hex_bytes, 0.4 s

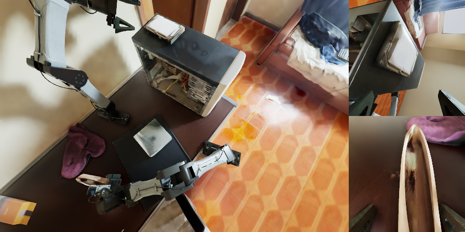R -388 754 -136, -81 56 14, 17 0 99, 91. L -156 320 510, 87 48 13, 48 -88 6, 92. Camera 767, -2 95 33, 100 2 0

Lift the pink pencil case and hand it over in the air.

8017FC8028008008000007A87FB7877FB7FE801000
